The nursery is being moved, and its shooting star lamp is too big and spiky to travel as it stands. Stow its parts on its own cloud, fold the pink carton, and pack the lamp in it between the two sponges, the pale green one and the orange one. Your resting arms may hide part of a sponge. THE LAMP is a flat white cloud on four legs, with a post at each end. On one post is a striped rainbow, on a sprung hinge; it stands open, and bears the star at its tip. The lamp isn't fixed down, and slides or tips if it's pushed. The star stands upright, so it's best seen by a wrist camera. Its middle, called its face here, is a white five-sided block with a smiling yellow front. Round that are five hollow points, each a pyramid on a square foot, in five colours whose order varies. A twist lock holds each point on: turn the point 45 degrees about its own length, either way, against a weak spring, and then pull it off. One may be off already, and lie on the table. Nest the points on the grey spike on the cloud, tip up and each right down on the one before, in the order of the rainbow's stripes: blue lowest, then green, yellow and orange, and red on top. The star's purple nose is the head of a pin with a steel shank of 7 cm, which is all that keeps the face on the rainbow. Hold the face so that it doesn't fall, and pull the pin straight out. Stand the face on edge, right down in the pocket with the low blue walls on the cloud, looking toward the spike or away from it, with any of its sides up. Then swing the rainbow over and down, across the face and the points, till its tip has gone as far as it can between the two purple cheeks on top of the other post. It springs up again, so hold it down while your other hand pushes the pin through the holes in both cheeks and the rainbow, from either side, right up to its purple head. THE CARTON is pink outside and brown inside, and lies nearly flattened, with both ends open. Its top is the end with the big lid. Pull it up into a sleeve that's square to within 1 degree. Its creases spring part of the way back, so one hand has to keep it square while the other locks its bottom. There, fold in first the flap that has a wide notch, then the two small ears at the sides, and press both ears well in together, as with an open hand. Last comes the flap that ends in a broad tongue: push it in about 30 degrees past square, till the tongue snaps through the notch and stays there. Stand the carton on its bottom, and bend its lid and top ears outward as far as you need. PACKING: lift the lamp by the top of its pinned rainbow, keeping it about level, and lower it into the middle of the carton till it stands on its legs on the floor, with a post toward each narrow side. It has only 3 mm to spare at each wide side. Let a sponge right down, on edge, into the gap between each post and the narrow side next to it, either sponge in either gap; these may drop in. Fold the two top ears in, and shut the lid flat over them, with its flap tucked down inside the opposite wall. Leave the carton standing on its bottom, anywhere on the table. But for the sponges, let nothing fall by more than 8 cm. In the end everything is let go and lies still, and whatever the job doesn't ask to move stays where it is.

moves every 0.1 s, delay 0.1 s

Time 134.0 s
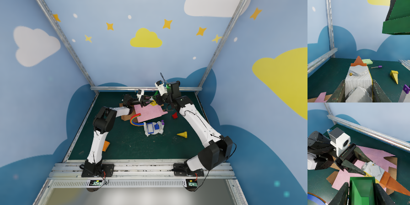C550 R505631368448556564581509558038 L500653382599485507506493400038

R514519473499523497500 L500484500497498498490
R516525472499523497500 L499479501496498497490
R513524473502522498500 L498470502494497494490
R513521479505522499500 L497465502491496493490
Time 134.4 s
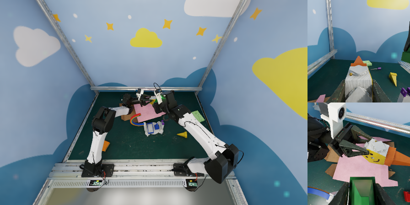C550 R506640357462562568589506544038 L499647381598483507506491401038

R513525480505522500500 L497461502490495491490
R512515489505518501500 L498468502492495493490
R512515491506518501500 L498467501492496492490
R512517490506518502500 L497467500491496491490
